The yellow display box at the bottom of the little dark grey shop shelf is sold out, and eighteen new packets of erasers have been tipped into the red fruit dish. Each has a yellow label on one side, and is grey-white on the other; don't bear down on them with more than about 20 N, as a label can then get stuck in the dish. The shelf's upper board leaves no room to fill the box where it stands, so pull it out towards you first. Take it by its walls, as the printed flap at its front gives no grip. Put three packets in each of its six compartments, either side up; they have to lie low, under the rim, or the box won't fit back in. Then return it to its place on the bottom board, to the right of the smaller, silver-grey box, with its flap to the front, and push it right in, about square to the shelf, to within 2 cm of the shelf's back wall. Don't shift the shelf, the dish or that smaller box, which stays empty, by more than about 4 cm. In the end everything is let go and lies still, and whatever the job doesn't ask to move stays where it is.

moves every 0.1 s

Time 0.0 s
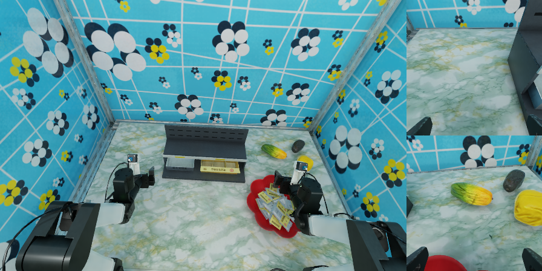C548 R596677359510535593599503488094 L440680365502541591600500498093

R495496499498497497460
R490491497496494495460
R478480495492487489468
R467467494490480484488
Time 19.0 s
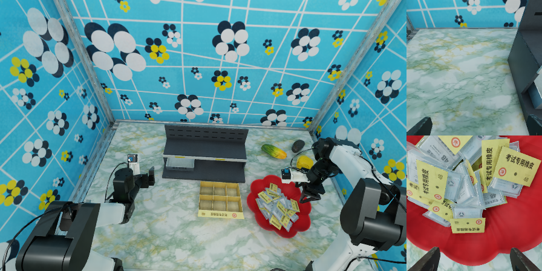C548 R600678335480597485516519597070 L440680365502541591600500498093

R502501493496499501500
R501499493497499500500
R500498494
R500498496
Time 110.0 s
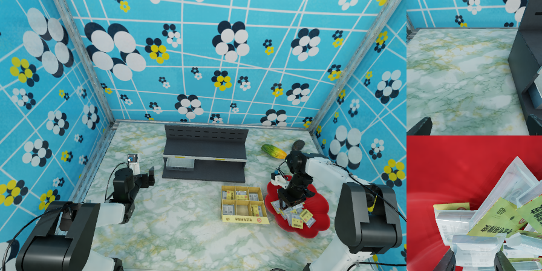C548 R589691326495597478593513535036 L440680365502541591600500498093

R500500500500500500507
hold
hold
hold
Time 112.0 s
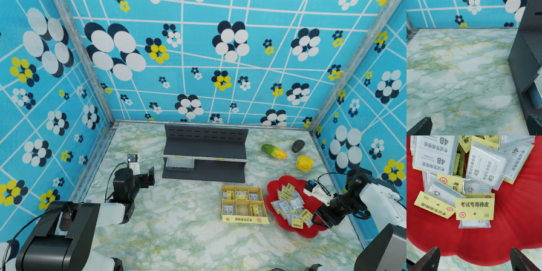C548 R613680315486599507580507559069 L440680365502541591600500498093

R498499504503498503500
R498499503503499503500
R499500503502499502500
R499500502
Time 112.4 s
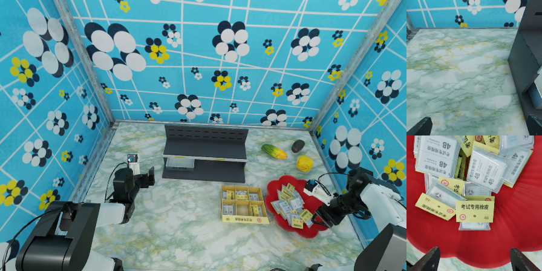C548 R613680315484598509579507561069 L440680365502541591600500498093

hold
hold
hold
hold
R499508501500501499495
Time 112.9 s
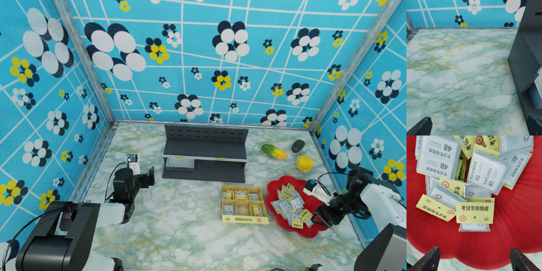C548 R612680316484598509579507561069 L440680365502541591600500498093

R498516503501501499495
R496523503501501498495
R497525506
R497524508
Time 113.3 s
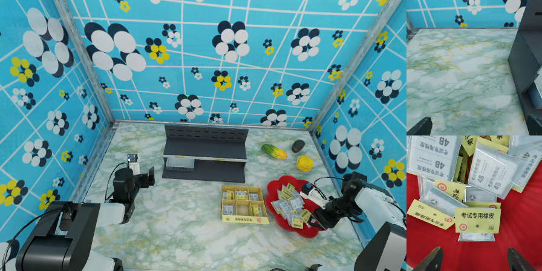C548 R611687315484598510579507561064 L440680365502541591600500498093

R499524508
R499522507
R499520506
R499513505
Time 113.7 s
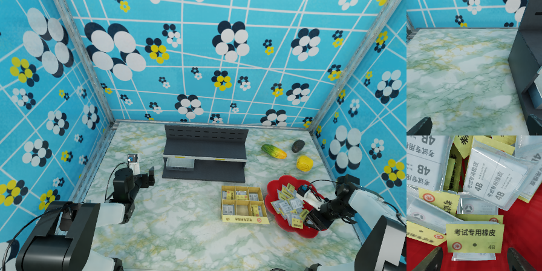C548 R610692317485598511579506561064 L440680365502541591600500498093

R500508503
R500505501
R499504499
R498504498499501499495
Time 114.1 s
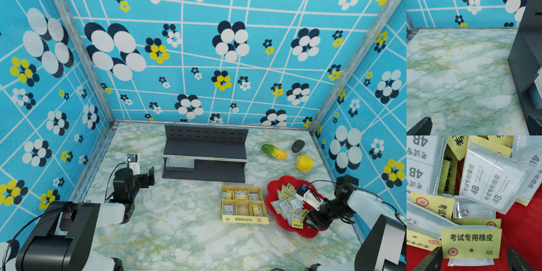C548 R611693317485598512579504561063 L440680365502541591600500498093

R498504498498501499495
R499503499499501499494
R499502500499501499494
R499502500499501499494
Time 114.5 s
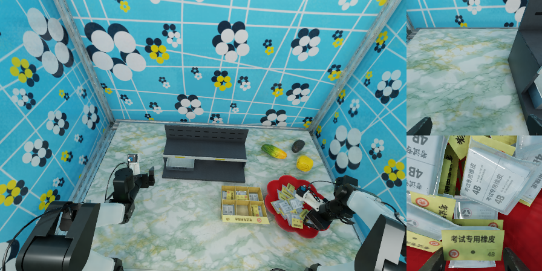C548 R610694317485598512579505561055 L440680365502541591600500498093

R500501499499501499494
R500501499499500499494
R501501499499500499494
R501501499499500499494
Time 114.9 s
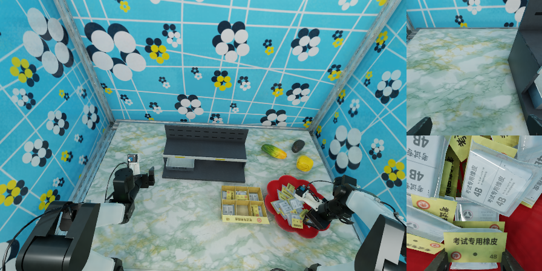C548 R610694317485598512580505560048 L440680365502541591600500498093

R502501499499500499494
R501500499499500499494
R501500499499500500494
R501500499499500500507
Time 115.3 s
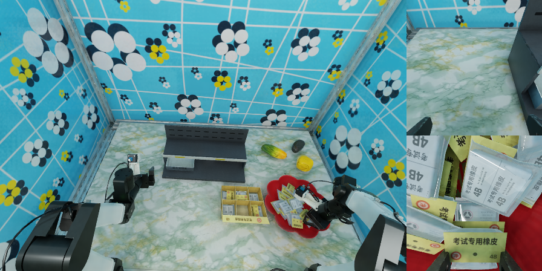C548 R610694317486598512580505560045 L440680365502541591600500498093

hold
hold
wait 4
R502491498
R502482498500499500500
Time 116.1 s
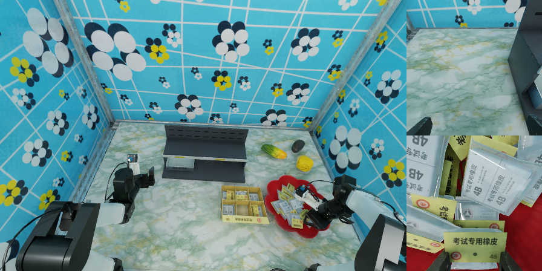C548 R610694317486598510580506560045 L440680365502541591600500498093

R498465498500493499500
R494450501502487498500
R486443503503482497500
R478444501502478497500
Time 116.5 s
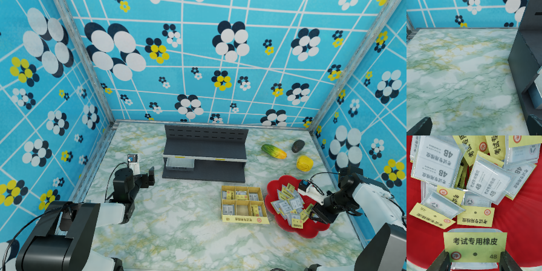C548 R610681318488599509573502568045 L440680365502541591600500498093

R462462498500476498500
R452476496499476498500
R437491498499475497500
R430498502501474496500
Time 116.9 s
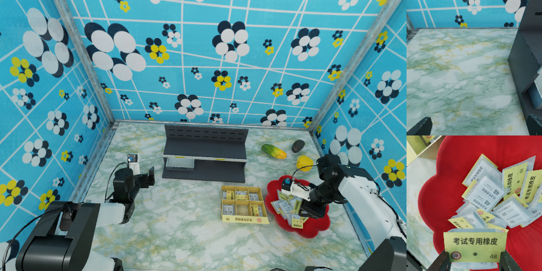C548 R593675319490599503549502587045 L440680365502541591600500498093

R425502506502475496500
R425505508503477496500
R429507511503480497500
R431505516504481497500
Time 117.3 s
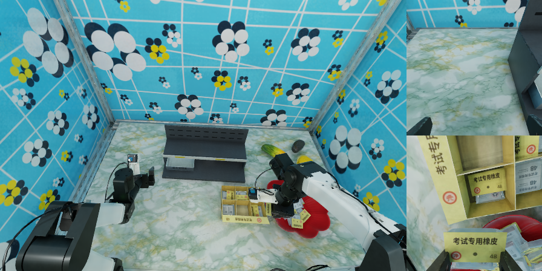C548 R568678319496600497518504598045 L440680365502541591600500498093

R441503518506486499500
R449503517506488500500
R462505513505493501500
R468506512505495502500
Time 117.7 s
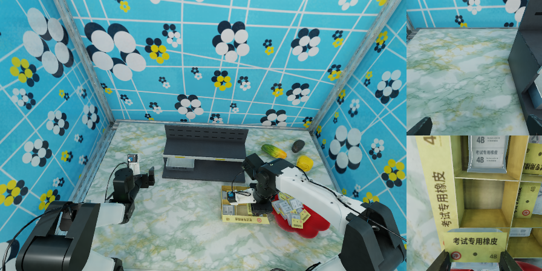C548 R554681322501600498503502600045 L440680365502541591600500498093

R475507510504498503500
R479508509504499504500
R484503509504500504500
R488500508504500504500
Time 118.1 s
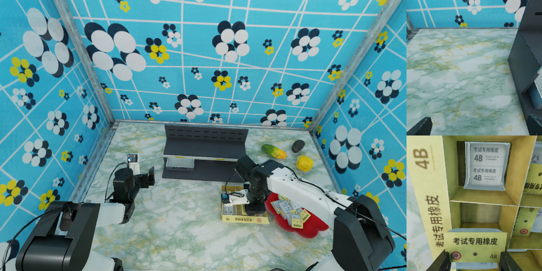C548 R550684323501600498501502600045 L440680365502541591600500498093

R490497506503500504500
R491497505503500504500
R492497504503500504500
R492497504503500504500
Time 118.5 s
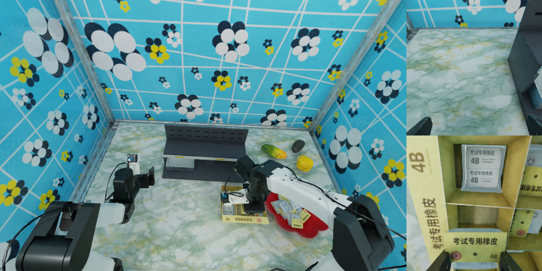C548 R550684324500600500501500600045 L440680365502541591600500498093

R493497503502500503500
R494497502
R496497501
R497497500
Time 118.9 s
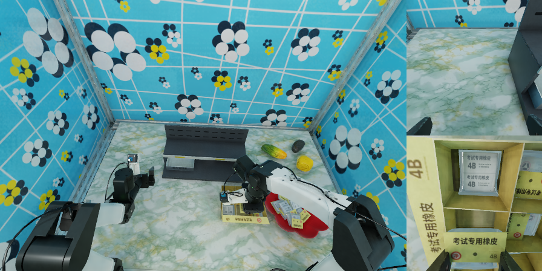C548 R549684324500600501501499600045 L440680365502541591600500498093

R497497500
R498497500
R498497501
R499498500
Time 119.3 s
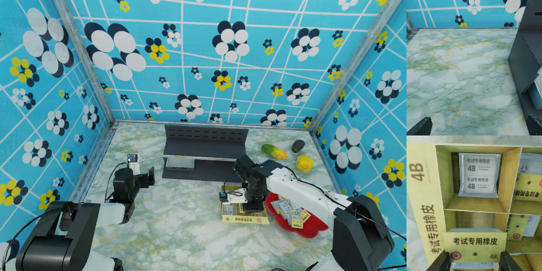C548 R548684324498600501501499600045 L440680365502541591600500498093

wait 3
R500502500
R499505501
R499508501
R500510500
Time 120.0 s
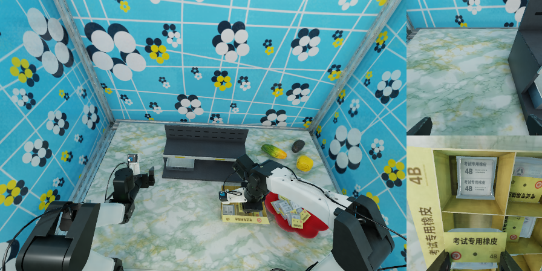C548 R547684325497600502501498600045 L440680365502541591600500498093

R501510498
R502511496
R503511495498500498514
R504510494497500498509
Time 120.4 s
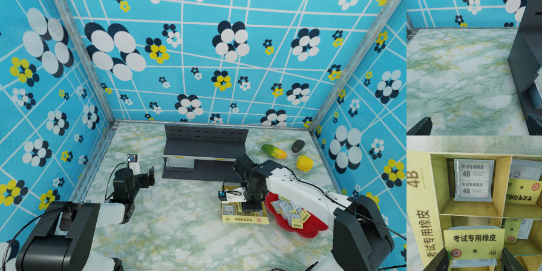C548 R547684326497600503501497600053 L440680365502541591600500498093

R505510494497500498500
R505510494497500498500
R504509495497500498500
R503506498
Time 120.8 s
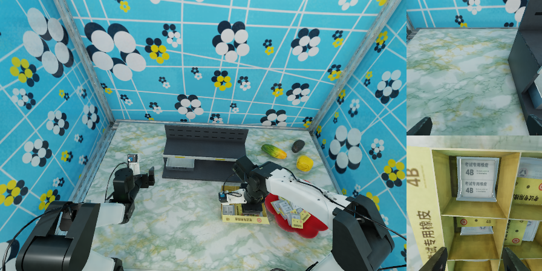C548 R547685325497600502501498600055 L440680365502541591600500498093

R502504499
R502495499
R502486499
R507477500499505500500
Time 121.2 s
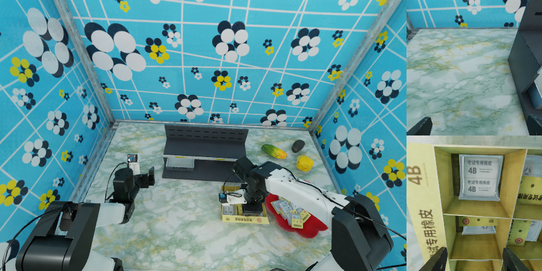C548 R548685324498600501501499600055 L440680365502541591600500498093

R511468502500509501500
R525468503499520502500
R538470503499530502500
R551473503498540503500
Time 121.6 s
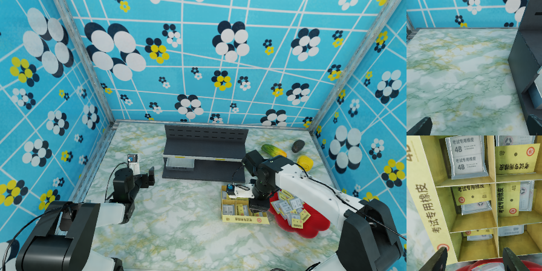C548 R556679325497600499521501598055 L440680365502541591600500498093

R556477502497546503500
R559483499495549503510
R560489496494550503510
R555494495494547503507
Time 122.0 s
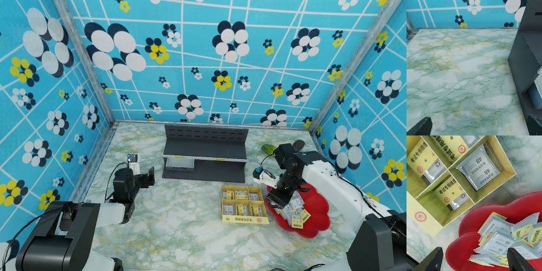C548 R576675327494600498567505574064 L440680365502541591600500498093

R550496495495544503500
R539498496496536503500
R531500496497530503500
R519503496498520502500
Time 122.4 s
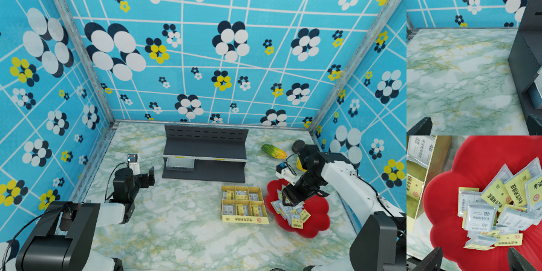C548 R590676327491600497589509544064 L440680365502541591600500498093

R510507496498513502500
R504505498500507501500
R501502501501504501500
R501499502501503501500
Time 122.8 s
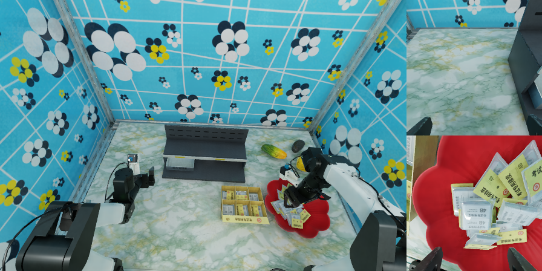C548 R591678325490599497592511537064 L440680365502541591600500498093

R501498502
R502498501
R502498501
R502498501
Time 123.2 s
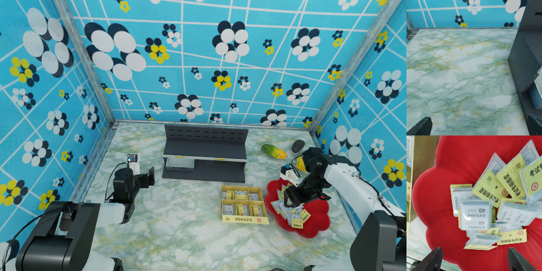C548 R591678326489599497593511536064 L440680365502541591600500498093

R501498501
R500498501
R500498501
hold
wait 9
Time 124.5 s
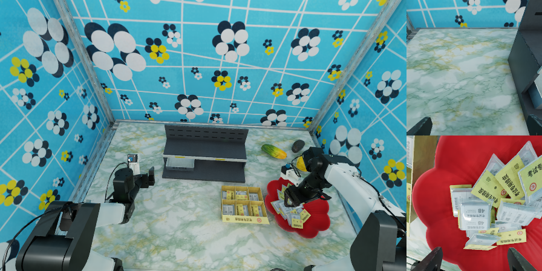C548 R591677326489599497593511535064 L440680365502541591600500498093

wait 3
R498507501500500499500
R496515504
R494522504500500498500
R494529503
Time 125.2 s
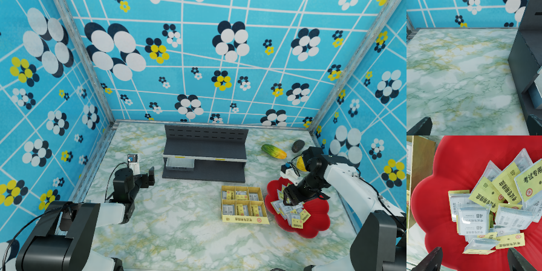C548 R591679327489599500593510534064 L440680365502541591600500498093

R494534500497500498500
R497535500498500498500
R498532499
R499529499
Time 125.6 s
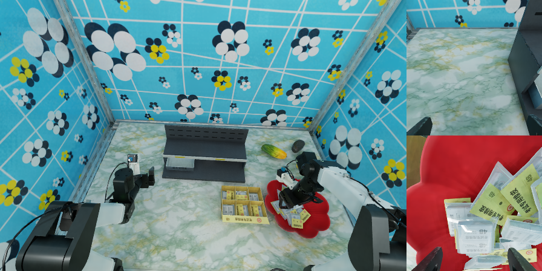C548 R589686327489599499594511534065 L440680365502541591600500498093

R499521499
R499517498498499498500
R500513496498499498500
R500512493497499498500
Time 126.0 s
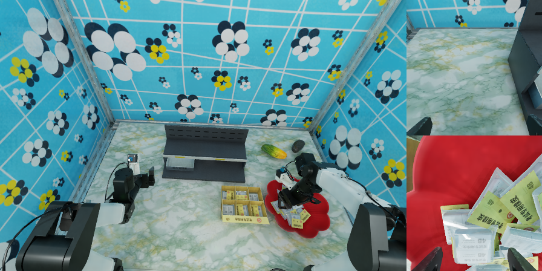C548 R589688328489599500594510534065 L440680365502541591600500498093

R500512493497499498495
R500512493497499498495
R500511493497499498494
R500511493497499498494
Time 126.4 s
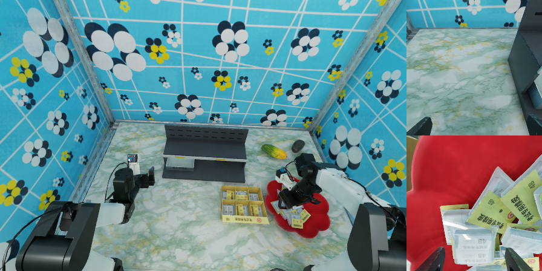C548 R589688328489599500594510534058 L440680365502541591600500498093

R500511493497499498494
R500509494497499498494
R501506498498499498494
R501504499499499499494
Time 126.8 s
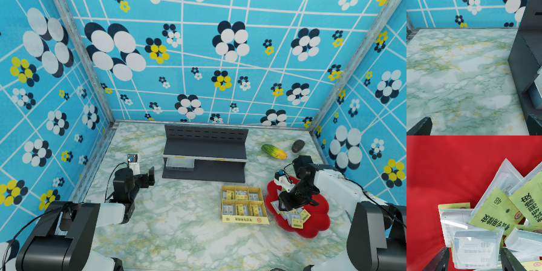C548 R589690327491600498593510534050 L440680365502541591600500498093

R501502500500500499494
R500501499500500500494
R500500500500500500494
R500499500500500500494
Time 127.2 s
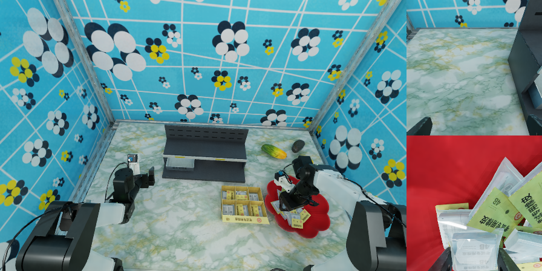C548 R589691326491600497594509534042 L440680365502541591600500498093

R500499500500500500494
R500499500500500500494
R500499500500500500494
R500499500500500500494
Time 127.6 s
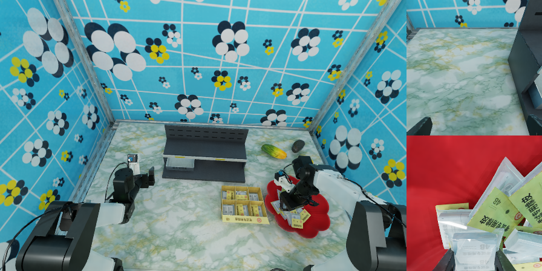C548 R589691326491600497594509534037 L440680365502541591600500498093

R500499500500500500494
R500499500500500500495
R500500500500500500507
hold
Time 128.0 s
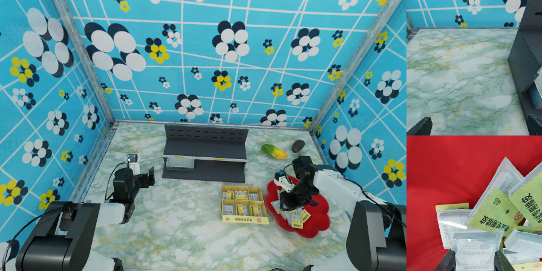C548 R589691326491600497594509534035 L440680365502541591600500498093

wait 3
R500490500500498500500
R500481501500497500500
R496470502501489500500
R492461504502482499500
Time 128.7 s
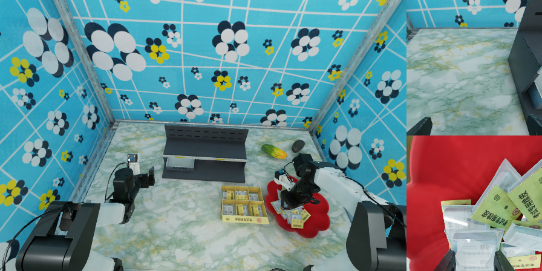C548 R589687327491600496592509538035 L440680365502541591600500498093

R477464506503470499500
R466470507503463498500
R450481510503454498500
R442490514503450497500
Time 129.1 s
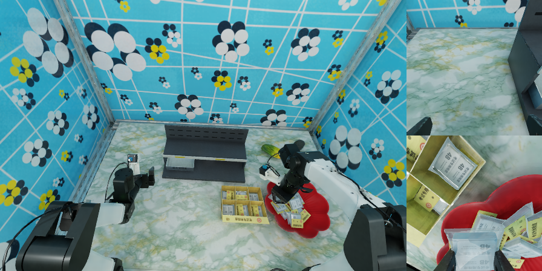C548 R576679331494600498571506570035 L440680365502541591600500498093

R440497517502449497500
R442499518503450497500
R452499517503456497500
R459499516503462498500
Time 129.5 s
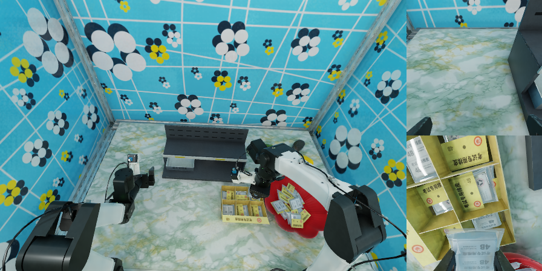C548 R556680336498600498529502596035 L440680365502541591600500498093

R469503513502471498500
R476506510502477498500
R484509507501484499500
R488511508502490499500
